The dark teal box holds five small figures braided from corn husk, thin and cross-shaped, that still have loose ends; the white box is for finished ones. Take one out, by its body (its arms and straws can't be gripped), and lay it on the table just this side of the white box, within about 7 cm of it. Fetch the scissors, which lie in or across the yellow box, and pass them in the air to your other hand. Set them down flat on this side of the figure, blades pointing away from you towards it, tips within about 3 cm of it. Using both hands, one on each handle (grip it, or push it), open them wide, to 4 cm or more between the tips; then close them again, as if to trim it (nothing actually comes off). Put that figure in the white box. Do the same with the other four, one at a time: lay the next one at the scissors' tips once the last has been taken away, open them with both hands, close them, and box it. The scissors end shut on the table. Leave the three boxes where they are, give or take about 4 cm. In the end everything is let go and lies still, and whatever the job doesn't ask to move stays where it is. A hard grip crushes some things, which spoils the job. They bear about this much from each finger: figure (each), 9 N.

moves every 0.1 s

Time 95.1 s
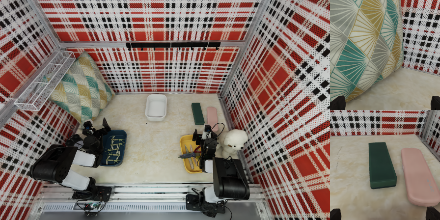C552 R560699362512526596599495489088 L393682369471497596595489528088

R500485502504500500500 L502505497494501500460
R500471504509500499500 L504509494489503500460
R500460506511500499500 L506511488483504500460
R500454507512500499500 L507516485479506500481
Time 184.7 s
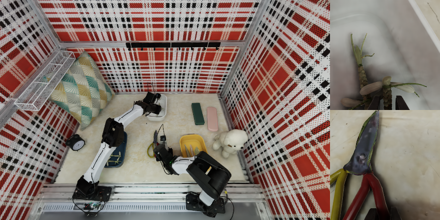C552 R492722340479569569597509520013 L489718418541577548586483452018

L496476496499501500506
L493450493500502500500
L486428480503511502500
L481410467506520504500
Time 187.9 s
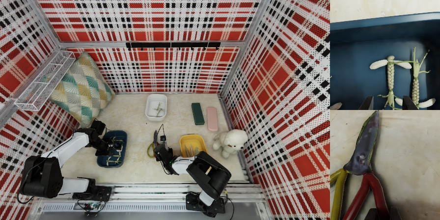C552 R492722340479569569597509520013 L419712329530596499492501400029

L501499495
L502497497
L502497498
L501498498
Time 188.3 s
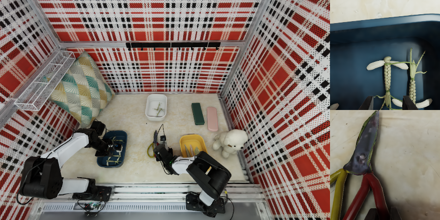C552 R492722340479569569597509520013 L419712328530595498492500400029

hold
hold
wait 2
L505507506502499500500
L511513511504498499500
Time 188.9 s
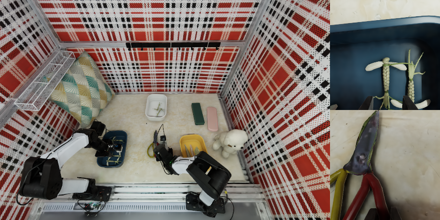C552 R492722340479569569597509520013 L420712327531595498492500400029

L514519511504498499500
L514522511503499499500
L511521508
L508519506501500500500
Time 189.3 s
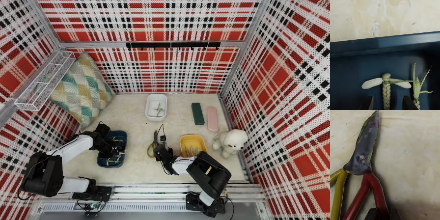C552 R492722340479569569597509520013 L423718327531595498492501400029

L505515505
L503513504500500501500
L502511501499499501500
L501511499498500501500
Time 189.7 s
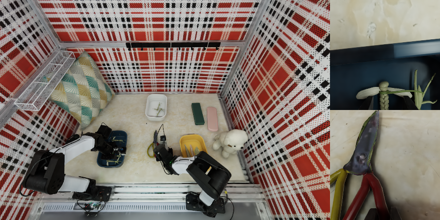C552 R492722340479569569597509520013 L424721326531595497491500400029

L500511498497499501500
L499512497496500501500
L499510499497500501485
L499510499497500502485
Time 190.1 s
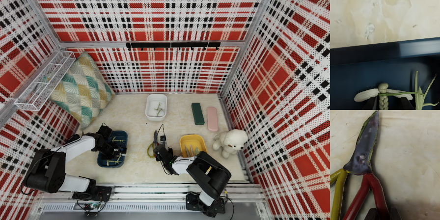C552 R492722340479569569597509520013 L424722326532595496491499400023

L498507498498500502487
L497504497498499502495
L497503497498500502500
L497501496498500502500
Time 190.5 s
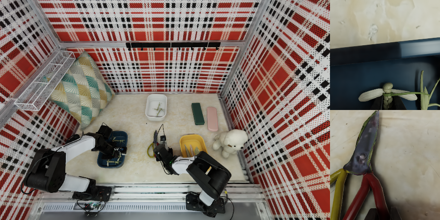C552 R492722340479569569597509520013 L425722327532595497491500400010

L496481493498500502500
L494460490498500502500
L494438492499499502500
L495426493499497502500
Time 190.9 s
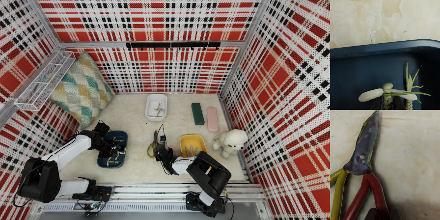C552 R492722340479569569597509520013 L424712326532595498491500400010

L511443512498495503500
L527464530497492503500
L547489552501493501500
L557504567506493500500
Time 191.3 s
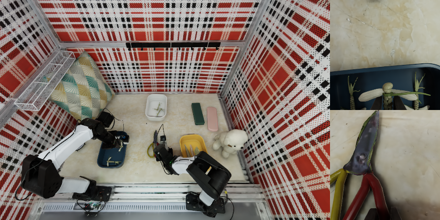C552 R492722340479569569597509520013 L435697335532595499493501400010

L560510568508494500500
L561510568509494500500
L560510564507495500500
L558511561506495501500
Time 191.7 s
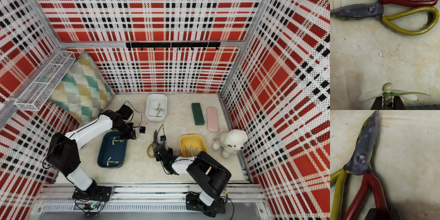C552 R492722340479569569597509520013 L452700349532595500494503400010

L555513555503496503500
L553515550501496504500
L551515546500497504500
L547517542500497505500
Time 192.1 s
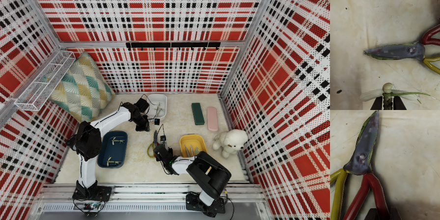C552 R492722340479569569597509520013 L474704366532595502494504400010

L544519541501497504500
L541521540503498503500
L531532534505498501500
L521541529507498499500
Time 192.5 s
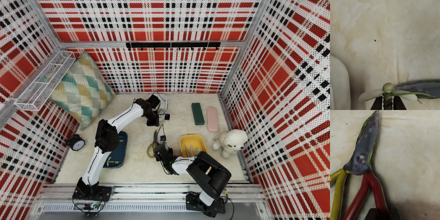C552 R492722340479569569597509520013 L487708377533594505495507400010

L509541518505498500500
L506535516505499500500
L504527512504499501500
L501523509502499502500
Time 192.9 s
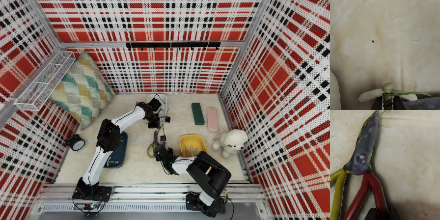C552 R492722340479569569597509520013 L488717378532595504495506400010

L500519508502499502500
L500517508502499502500
L501515508502499502500
L501515508502499502500
L501515508502499502500
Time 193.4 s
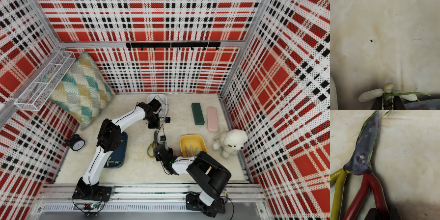C552 R492722340479569569597509520013 L488718378532595504495506400010

L501514508503499502500
L501510508503499501500
L502504506
L502501504
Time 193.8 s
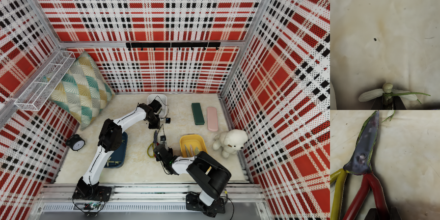C552 R492722340479569569597509520013 L488721380530595506495508400010

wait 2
L500501498
L500501498
L499501498
L499501498
L499501498
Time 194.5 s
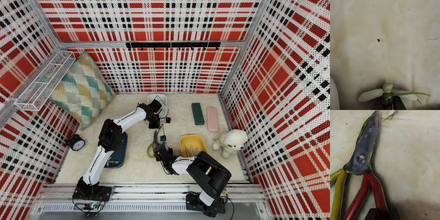C552 R492722340479569569597509520013 L488721380530595507496509400010

hold
hold
hold
L500500498499500500515
L499501498499500500515
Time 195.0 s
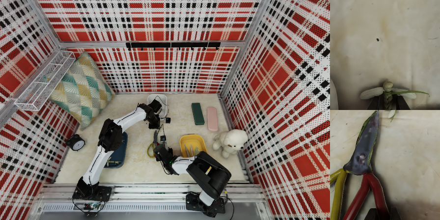C552 R492722340479569569597509520013 L488722380530595507496509400016

L500475498501499499509
L501448498502498497500
L502432505508490489500
L505419513515481480500
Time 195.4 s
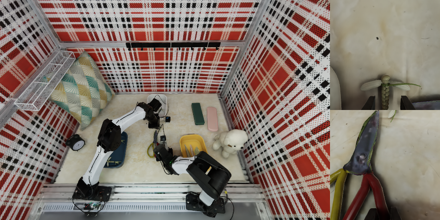C552 R492722340479569569597509520013 L487716378531595508500508400025

L502429506517476477507
L504443503517475476507
L502460497514473476500
L501469491513472477500
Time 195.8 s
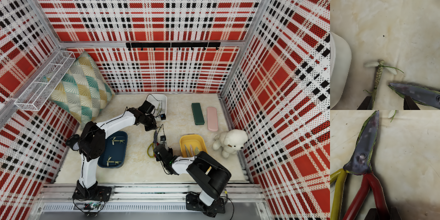C552 R492722340479569569597509520013 L483708372541588523525513404031

L498469485513468475500
L497461484514464473500
L493456481516457469500
L488455480516452466500
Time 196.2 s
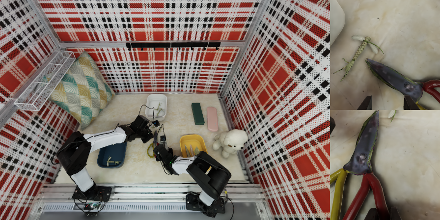C552 R492722340479569569597509520013 L477708357544580541556511418031

L486464472515452465500
L485470469514452464500
L493500479510471478500
L500526490506489491500
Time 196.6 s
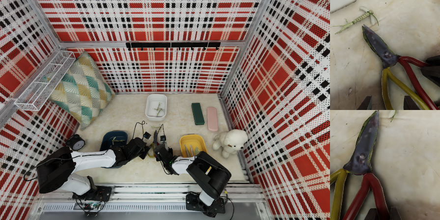C552 R492722340479569569597509520013 L472712340542570558580502440031

L502527505504497498500
L502522506503500500500
L502503509505499498500
L499502507503499499500
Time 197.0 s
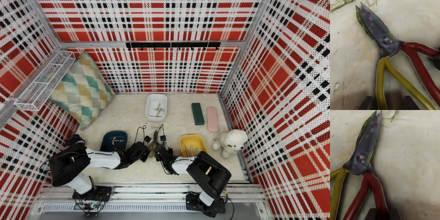C552 R492722340479569569597509521013 L472721340541571558581502441031

L494507503502500503500
L491513501500501505500
L487512504500504506500
L483510507501507506500
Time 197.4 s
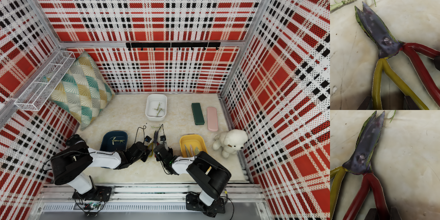C552 R493722341480569569598508520013 L473721340542570558580502440032

L479508511500508506500
L480506513500509505500
L484502513500509504500
L484500515501509504500
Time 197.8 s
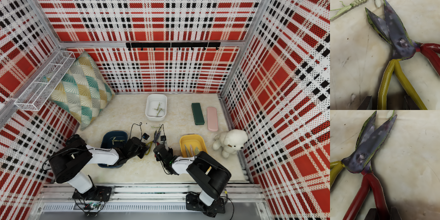C552 R493722341480569570598509519013 L468722345546570555576502435032

L483499518502505504500
L482497521502500503500
L487497517502499503500
L492497511502499503500
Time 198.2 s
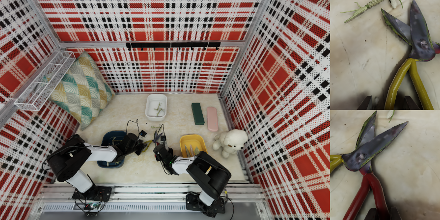C552 R493722341480569569598509519013 L464722350545570555576503435032

L497497507502501502500
L498497506
L498497506
L498497506
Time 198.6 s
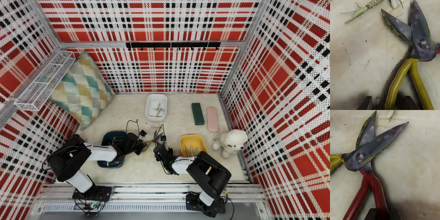C552 R493722341480569569598509519013 L464722350545570555575504434032

L498497506
L499498505
L500498503
L500498502
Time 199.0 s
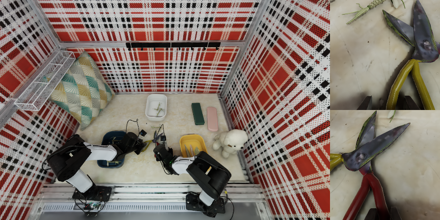C552 R492722340479569569598509520013 L464722351545571555574505433032

L500498502
L501498502
L501498502
L501498502
L501498501
L501498501
L501498501
L501498501
L501498501
L500498501
L508498493496499494492
L515498486491499488492
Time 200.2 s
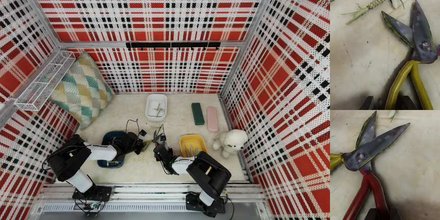C552 R492722340479569569597510520013 L464722351545570555574504433029

L519498480488499485500
L521499477487499484500
L520500474490499488500
L518501473493498492500
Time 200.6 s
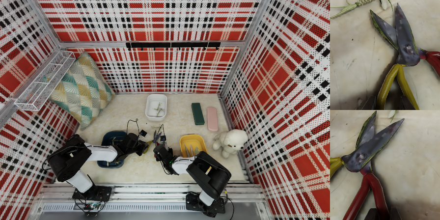C552 R492722340479569569598510520013 L469721346552570549576489436024

L517502472495498495500
L516503472495497497500
L511504477497496500500
L506504482498495502500
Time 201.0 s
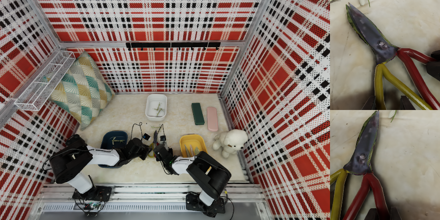C552 R492722340479569569597509520013 L474721341552569550577486438024

L498502492501495504500
L495499496503496504500
L496499496502498503500
L496499496
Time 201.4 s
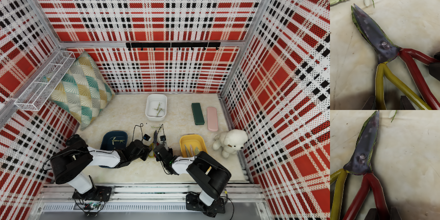C552 R492722340479569569597509521013 L474721341549569554580489441024

L497499495
L498499495
L498499494
L498499494
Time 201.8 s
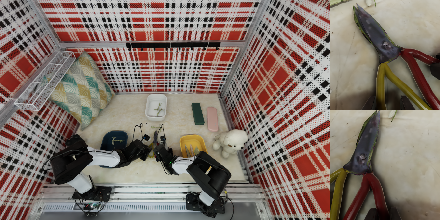C552 R492722340479569569597509521013 L474721340548569554580490441024

L498500494
L498500496
L498501497
L499501499
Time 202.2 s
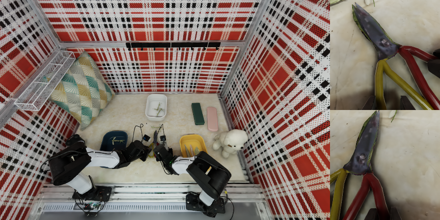C552 R492722340479569569597509521013 L473721339548569554580490441024

hold
hold
L504487503502500497505
L508472506505500494505
L511460508506500492500
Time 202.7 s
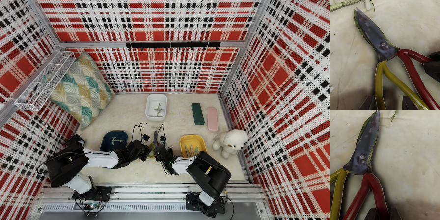C552 R492722340479569569597509520013 L473719340549568554580490441029

L513454509507500491500
L502482500496514509500
L491510490486529526500
L497513506488543530500
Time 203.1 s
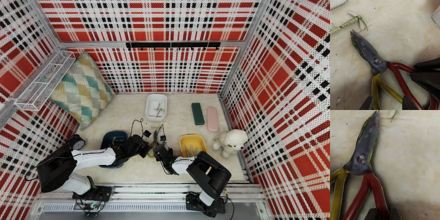C552 R492722340479569569597510520013 L475709342552571548573493432029

L503509525493551526500
L506507535495551522500
L505504535495549519500
L503504529494544517500
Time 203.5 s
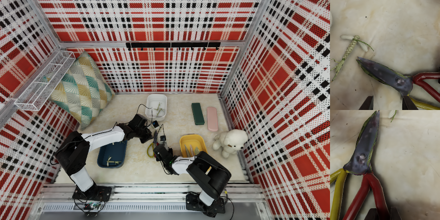C552 R492722340479569569597510520013 L478707359549583527541505409029

L500505527493539516500
L498508523493535514500
L497510521493532513500
L497512520495527510500
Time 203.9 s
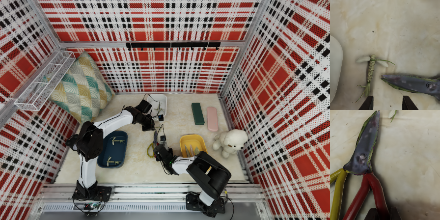C552 R492722340479569569597510520013 L481706372543589513511509401029

L498514522497524508500
L501520516497514504500
L505525513497506500500
L503523503496502499500
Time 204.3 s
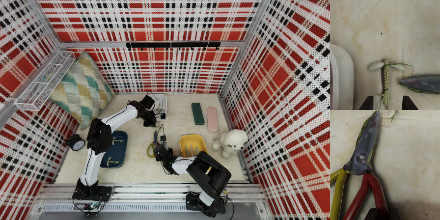C552 R492722340479569569597510520013 L483709378540591509498510401029

L502516502497501498500
L503510502498501498500
L502510502498501498500
L501510501497501498500
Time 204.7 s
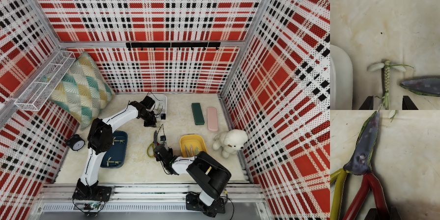C552 R492722340479569569597510520013 L483710379540591509498511401029

L501510501497501498500
L501510500497501498500
L500508501
L500503502
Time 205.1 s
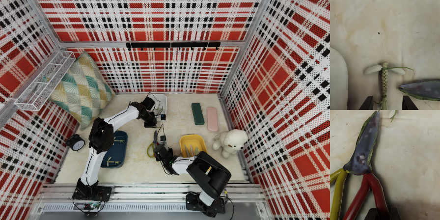C552 R492722340479569569597510520013 L483713378541591506498508400029

hold
L501498501
L501498501
L501498501
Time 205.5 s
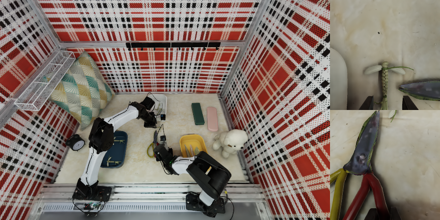C552 R492722340479569569597510520013 L483713378542591506498508400029

L500498501
L500498501
hold
L500498501
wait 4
L505506503
L510512506502499499500
L513519506
L513525503
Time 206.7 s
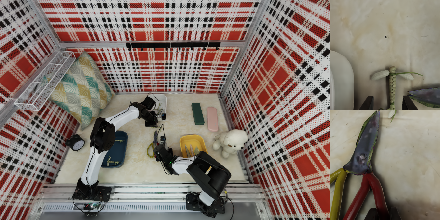C552 R492722340479569569597510520013 L485715381543590508498510401029

L510525501
L509523498498499502500
L507519496
L505517495498499502500
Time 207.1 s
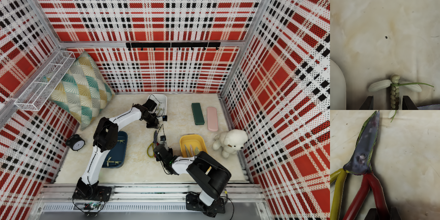C552 R492722340479569569597510520013 L487721382543590507498509400029

L503517494498499502500
L501519493497499503500
L499527490495499504500
L498533487493499505500
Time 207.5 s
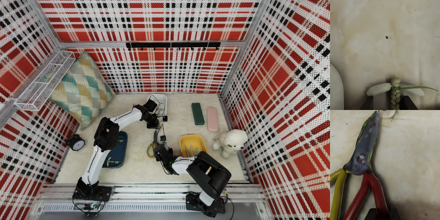C552 R492722340479569569597510520013 L487722382543590507498509400029

L498530487494499505485
L498529487494499505485
L498522489496499505487
L498514491497499504495
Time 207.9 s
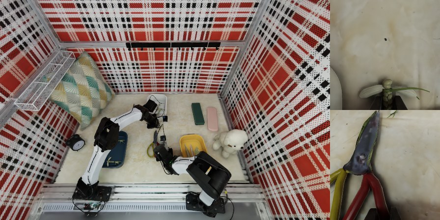C552 R492722340479569569597510520013 L487722382544590506498508400011

L497510491497499504500
L497507490498500504500
L498476494500497502500
L499445498503495500500
L491417505508474493500
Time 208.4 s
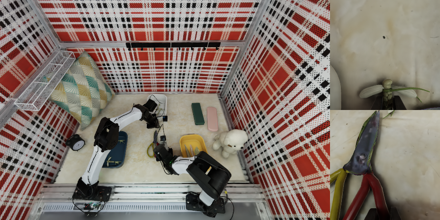C552 R492722340479569569597510520013 L487719381543590507501507400010

L485391513513455484500
L478403524512442483500
L478426539511438483500
L482469561506437485500
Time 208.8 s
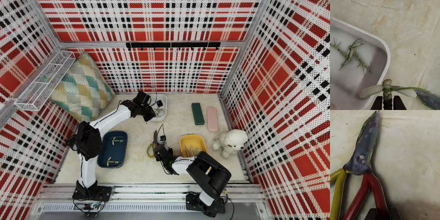C552 R492722340479569569597510520013 L482690387545581539548515413010

L482502571502437488500
L483512578504436486500
L483512579509436484500
L482526564510438484500
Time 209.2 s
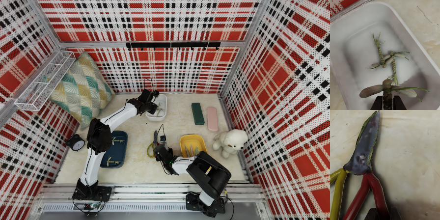C552 R492722340479569569597510520013 L480695406528577558584509447010

L483537555511440485500
L488545539508451490500
L491548527506461494500
L499533514505477497500
